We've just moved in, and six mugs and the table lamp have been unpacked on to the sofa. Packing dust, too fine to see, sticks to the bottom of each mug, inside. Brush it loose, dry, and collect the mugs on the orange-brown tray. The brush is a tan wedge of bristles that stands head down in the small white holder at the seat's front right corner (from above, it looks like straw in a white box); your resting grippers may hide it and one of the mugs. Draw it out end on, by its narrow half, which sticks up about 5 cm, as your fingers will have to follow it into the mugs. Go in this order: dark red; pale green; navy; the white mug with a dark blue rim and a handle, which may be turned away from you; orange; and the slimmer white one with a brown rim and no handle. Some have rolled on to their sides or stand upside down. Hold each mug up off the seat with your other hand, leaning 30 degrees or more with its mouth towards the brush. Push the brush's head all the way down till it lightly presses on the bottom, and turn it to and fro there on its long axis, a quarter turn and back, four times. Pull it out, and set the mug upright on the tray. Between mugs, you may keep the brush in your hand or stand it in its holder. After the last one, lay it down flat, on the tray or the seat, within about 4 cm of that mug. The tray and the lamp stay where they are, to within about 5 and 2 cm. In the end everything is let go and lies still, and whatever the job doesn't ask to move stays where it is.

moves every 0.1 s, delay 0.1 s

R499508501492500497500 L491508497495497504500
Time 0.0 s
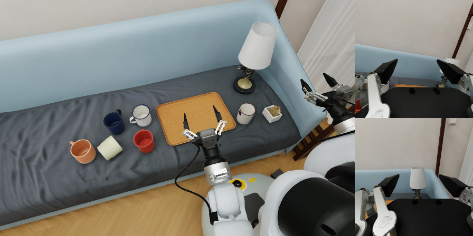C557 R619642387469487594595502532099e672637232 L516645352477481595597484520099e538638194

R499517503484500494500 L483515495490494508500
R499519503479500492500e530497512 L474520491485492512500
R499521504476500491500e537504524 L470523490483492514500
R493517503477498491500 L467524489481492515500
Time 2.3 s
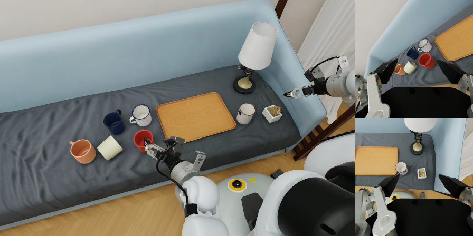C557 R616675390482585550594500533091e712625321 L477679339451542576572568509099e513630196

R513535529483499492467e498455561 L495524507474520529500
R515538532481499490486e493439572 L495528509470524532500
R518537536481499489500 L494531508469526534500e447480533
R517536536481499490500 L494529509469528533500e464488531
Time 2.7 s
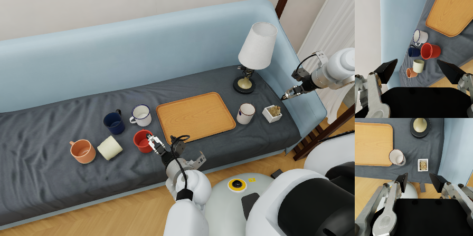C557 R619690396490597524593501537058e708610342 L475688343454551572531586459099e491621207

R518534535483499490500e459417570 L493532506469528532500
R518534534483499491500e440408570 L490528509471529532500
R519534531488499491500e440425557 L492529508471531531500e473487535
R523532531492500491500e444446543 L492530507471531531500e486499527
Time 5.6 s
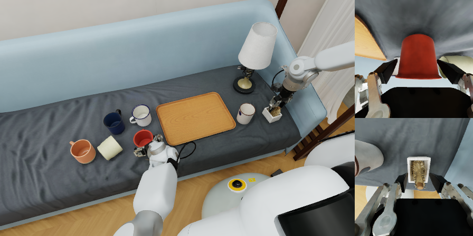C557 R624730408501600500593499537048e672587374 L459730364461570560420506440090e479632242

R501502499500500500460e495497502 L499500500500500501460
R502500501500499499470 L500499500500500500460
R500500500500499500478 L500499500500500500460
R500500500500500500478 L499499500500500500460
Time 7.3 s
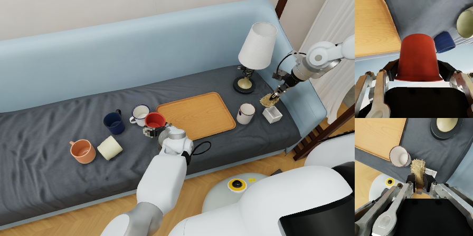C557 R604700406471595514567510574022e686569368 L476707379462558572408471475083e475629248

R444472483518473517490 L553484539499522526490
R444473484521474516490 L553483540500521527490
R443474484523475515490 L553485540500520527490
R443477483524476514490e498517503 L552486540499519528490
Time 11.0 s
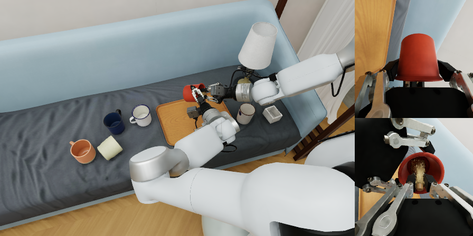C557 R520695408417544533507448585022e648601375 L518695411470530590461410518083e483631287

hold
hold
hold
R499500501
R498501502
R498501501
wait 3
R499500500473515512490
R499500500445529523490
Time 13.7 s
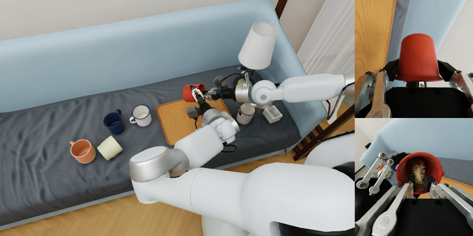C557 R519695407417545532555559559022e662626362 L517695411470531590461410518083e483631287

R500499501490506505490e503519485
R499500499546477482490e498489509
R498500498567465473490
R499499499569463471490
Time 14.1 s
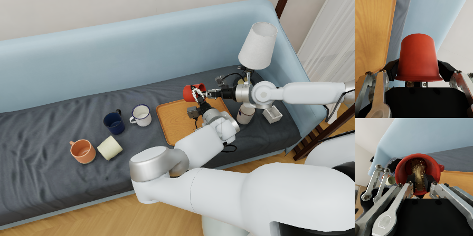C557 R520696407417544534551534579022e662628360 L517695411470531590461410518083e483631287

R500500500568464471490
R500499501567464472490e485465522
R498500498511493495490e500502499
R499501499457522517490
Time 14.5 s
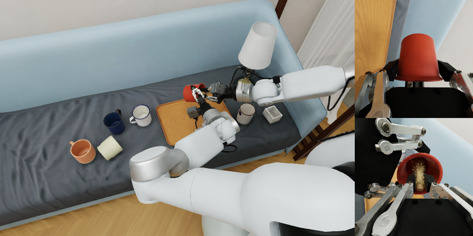C557 R520695408417544534517463591022e660620366 L517695411470531590461410518083e483631287

R499501499435534527490
R500499500434535527490
R500499501434535527490
R499498501435535527490e498550453
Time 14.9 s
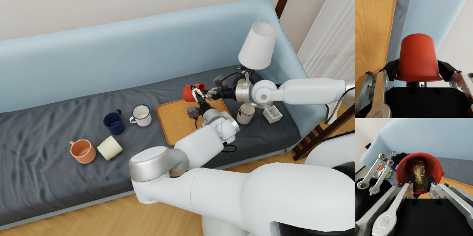C557 R520695407417545533555559559022e663632357 L518695411470530590461410518083e483631287

R499500500490506505490e499522480
R499500498544477484490
R499501498565466474490
R500500500566465472490
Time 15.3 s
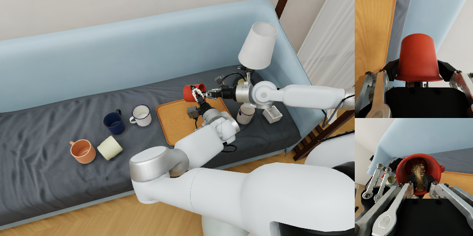C557 R520695407417543534550532581022e663634355 L517695411470530590461410518083e483631287

R500500500566465472490
R500499501566465472490e491466525
R500501500510494495490e500502499
R499501500456522517490
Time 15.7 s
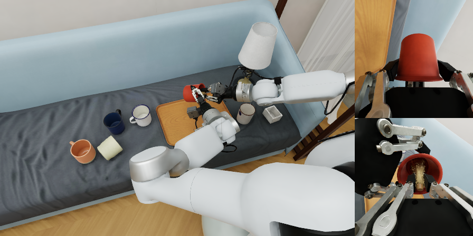C557 R520695408417544534517463591022e662626362 L518695411470530590461410518083e483631287

R499501499436534527490
R500500500434535527490
R499500498434535527490
R498499498434535528490e488549448
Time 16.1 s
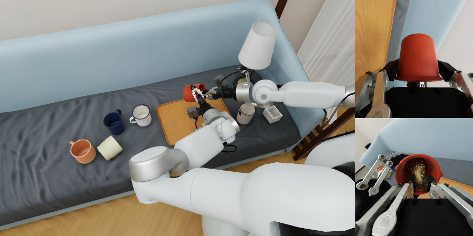C557 R520695408417545533555559559022e664638352 L517695411470530590461410518083e483631287

R498500497490506505490e495521478
R498500497544477483490
R499500498564465473490
R500500500566464473490
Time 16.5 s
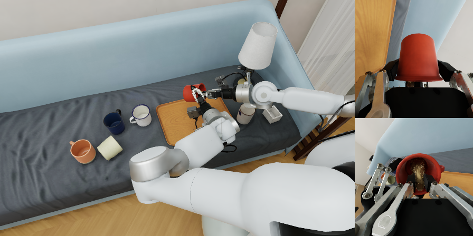C557 R520695407417544534550532581022e663640350 L518695411470530590461410518083e483631287

R500500500566465473490e499464532
R500501500566465472490e495466529
R500500500539479483490
R500500500511493495490
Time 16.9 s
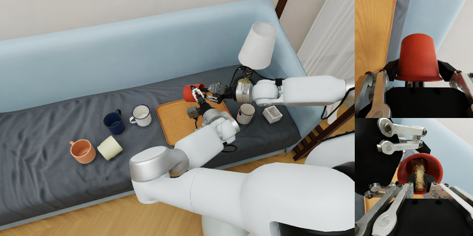C557 R520694408416543534508448585022e663629360 L518695411470531590461410518083e483631287

hold
hold
hold
hold
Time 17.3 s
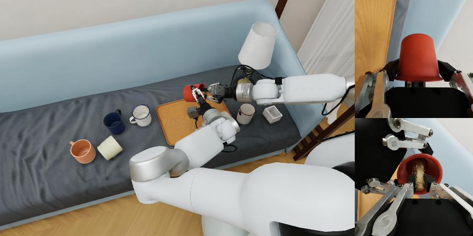C557 R520694408416543534507448585022e664626361 L518695411470531590461410518083e483631287

R514494494
R528487488
R541480484 L497501500
R546477481 L494502499e496487513
R546477480 L494502499e495483516
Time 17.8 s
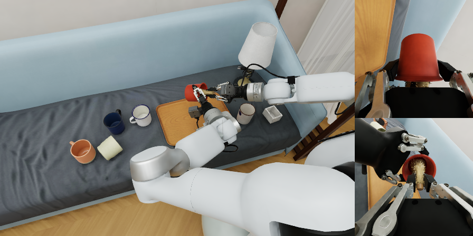C557 R533687403416543534507447585022e677622359 L519695410471531590459410518083e482631288

R543478481 L497498502
R526487488e527493487 L487505501498500488490
R510496495e511501492 L476514500495499476490
R501500498 L458515501492496468490e473468483
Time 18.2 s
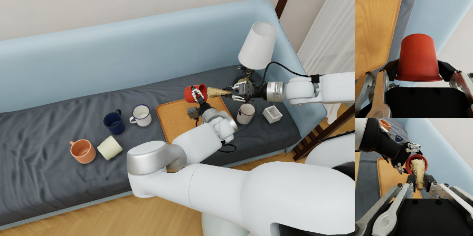C557 R544682398416543533507448585022e690617355 L516699410478539590446419522083e479625288

L455516503491495463490e475469482
L449516504489492463490
L445520503486489463490
L449523505485488465490
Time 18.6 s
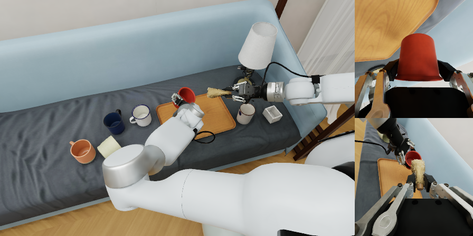C557 R544682398416543533507448585022e690618355 L501708410501561579411464528083e472618282

L449527507484486467490
L465536506490489481490
L479542507497493494490
L496541502499497498490
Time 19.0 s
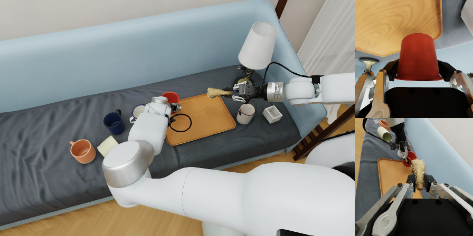C557 R544682398416543533507448585022e690618355 L489721412512570571402496521083e474620284

L496534500
L492517503
L494509504
L496502504500498500514
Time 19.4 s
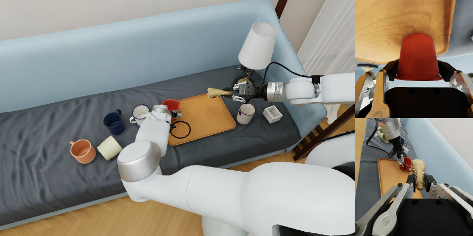C557 R544682398416543533507448585022e690618355 L490731411513570570402497521083e478625287

L496500503500498500514
L496499502500498500513
L496498504500498500505
L496498504
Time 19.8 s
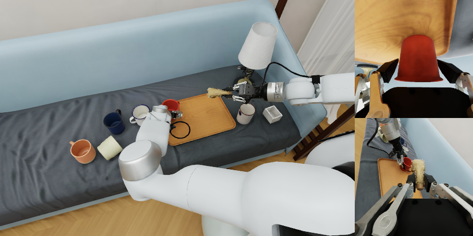C557 R544682398416543533507448585022e690618355 L489732411513571569402498521095e478625288

L496497504
L497496504
L498497503
hold
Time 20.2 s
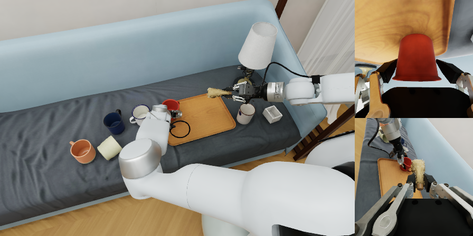C557 R544682398416543533507448585022e690618355 L489731412512571570402497519095e478625289

hold
hold
hold
L498486487
L495473473500500501500
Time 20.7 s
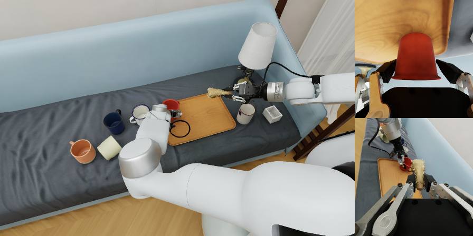C557 R544682398416543533507448585022e690618355 L488730411512571570402497519095e477623287

L485465460495502506500
L481462456491503511500
L470466461487506516500
L461477462482507520500
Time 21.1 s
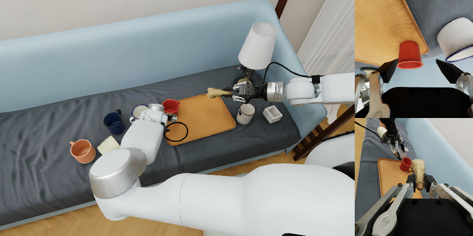C557 R544682398416543533507448585022e690618355 L480719395504579562403488522095e468612276

L453483465479508521500
L451484467478509520500
L448486468477509519500
L446487467476508518500
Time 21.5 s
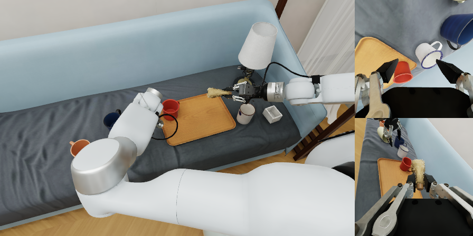C557 R544682398416543533507448585022e690618355 L462713380485592535413471540095e464599277

L446489467475508517500
L441487466474510517500
L440488467474509516500
L444491468474507513500e525479550
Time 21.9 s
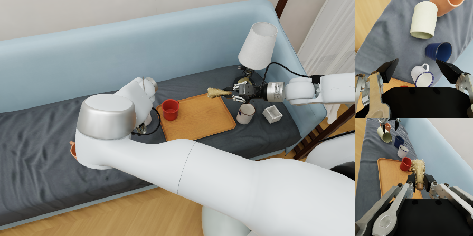C557 R544682398416543533507448585022e690618355 L440708364465594500428473564095e468584295

L460503480481505509500e524495543
L468512489489503507500
L484512492495501503500
L494507494
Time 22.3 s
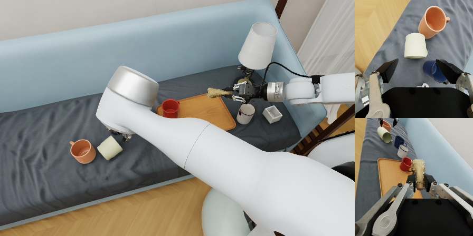C557 R544682398416543533507448585022e690618355 L429711359458589485433481572095e475582308

L498500499
hold
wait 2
L496512498
L491523497
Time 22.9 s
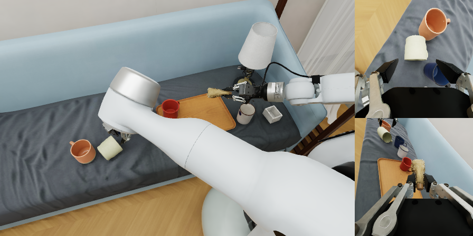C557 R544682398416543533507448585022e690618355 L428712359457589485434480572095e476585309

L485533494499499500500
L483536494
L482535493
L483533493
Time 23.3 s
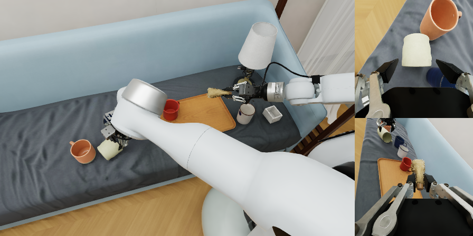C557 R544682398416543533507448585022e690618355 L422726357458589484433481572095e479596311

L486525494e514528506
L489519496e513522506
L491508498500500502460
L495502498500499501460
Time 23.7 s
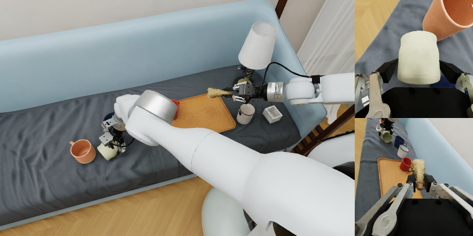C557 R544682398416543533507448585022e690618355 L418734355458589484433481572087e483605313

L499500500500499500460
L500500500500500500460
L500500500500500500460
L500500500500500500460
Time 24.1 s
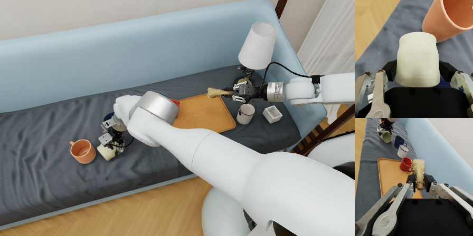C557 R544682398416543533507448585022e690618355 L418734355458589484433481571085e483605313

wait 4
L500481500
L500462500501501500490
L506444509507503500490
L516440514510506500490
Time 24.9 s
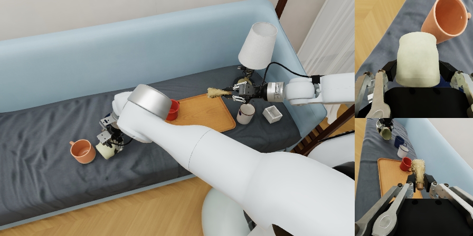C557 R544682398416543533507448585022e690618355 L418722355457589487434478572085e477593308

L539450520512508498490
L553460527514509498490
L562472532516511497490e490467479
L564478535518512498490e494476484
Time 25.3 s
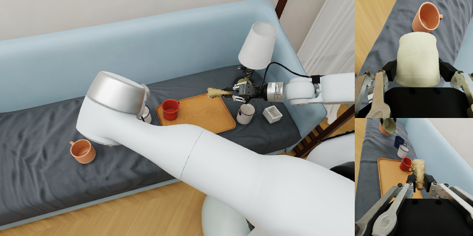C557 R544682398416543533507448585022e690618355 L434705365457590510442464573085e469575297

L563485532518512499490
L563490530518512499490
L565493532519512499490
L566495533519513499490e500510502
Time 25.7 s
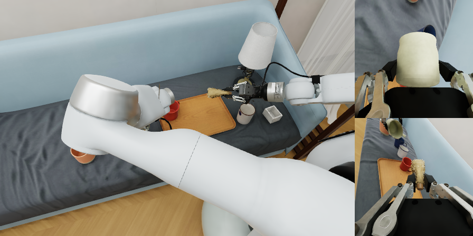C557 R544682398416543533507448585022e690618355 L457700378461583540454445569085e467573293

L567497531519513499490e504513510
L565497531519513500490
L565498530519512500490
L565496532520512500490
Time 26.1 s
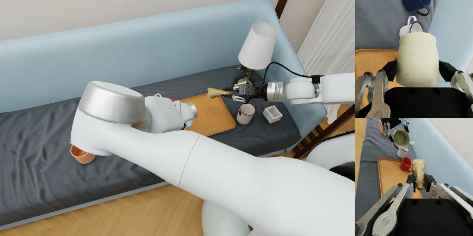C557 R544682398416543533507448585022e690618355 L478699389468570564465428560085e468579296

L565494533520512500490
L563494532519512500490e518531527
L558493530519510501490e521530527
L553492529518509501490
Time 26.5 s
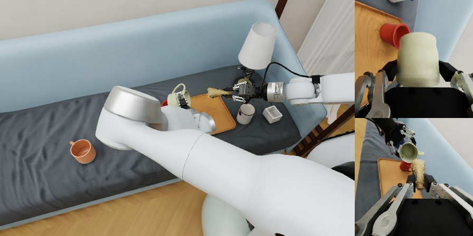C557 R544682398416543533507448585022e690618354 L505697404481545587475412540085e474592305

R501506501503500507490 L543494523514508501490
R502511502506500514490 L533493519512506501490
R506518501503501508490 L515493512507503501490
R504514499 L505496505
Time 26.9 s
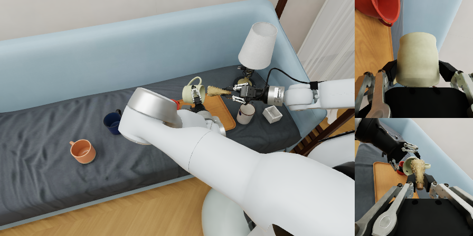C557 R545685398412531535513445582022e690621353 L519696410489532594479407529085e480600311

L499496503
R498498500 L500496503
R499499500 L500495503
R499499500 L500496502
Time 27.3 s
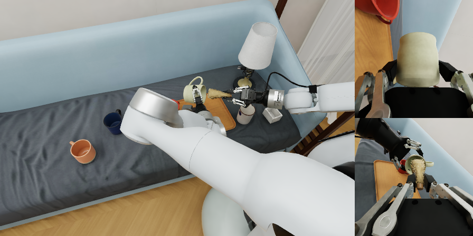C557 R545685398412531536514444582022e690622352 L519696410489531594479406529085e481601311

L500497502
L500498501
hold
hold
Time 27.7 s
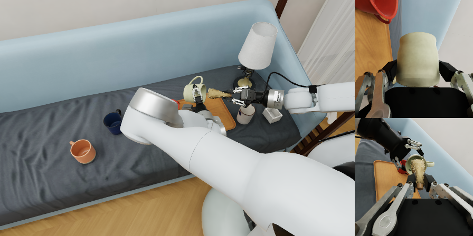C557 R545685398412531536514444582022e689622352 L519695411489531595479406528085e481601311

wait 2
R495505502
R490510504
R483512507
R478512508
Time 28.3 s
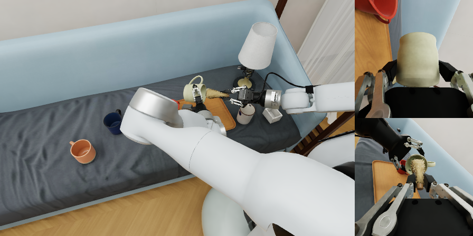C557 R542687400412531536514444582022e687624353 L519695411489531595479406528085e481601311

R475511509
R474509510
R474509511
R474509511
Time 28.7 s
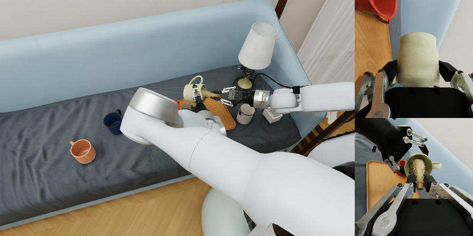C557 R531691403412531536514444582022e676629355 L519695411489531595479406528085e481601311

R475508510
R477508510e476512500
R482506508e481510499
R487506506
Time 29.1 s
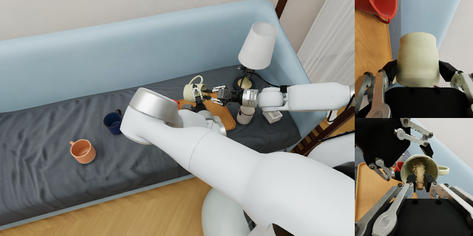C557 R522694407412530536514444582022e667632356 L519695411489531595479406528085e481601311

R493505502
R498503500
hold
hold
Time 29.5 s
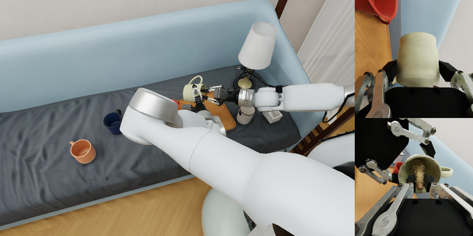C557 R520695408412530536514444582022e665635354 L518695411489531595479406528085e481601311

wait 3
R500501499470510512490
R500501499441520524490
R499499499431525529490
R498499499430525529490e494539456
R498498498430525529490e488540452
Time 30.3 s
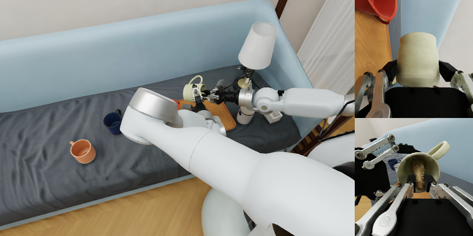C557 R521696407412532535546539580022e664644345 L518695411489530595479406528085e481601311

R498497499430526530490
R498497499489505506490
R498497499548483482490
R499497499569475472490
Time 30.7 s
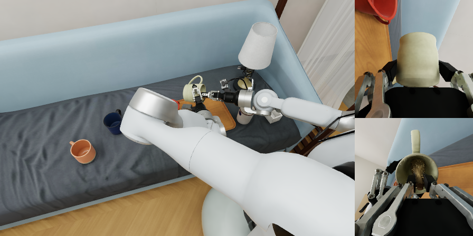C557 R521696407412531536548558566022e663650337 L518695411489530595479406528085e481601311

R499498501570475471490
R499499500570475471490e504474530
R500499501570475471490e501475527
R500498501513495495490
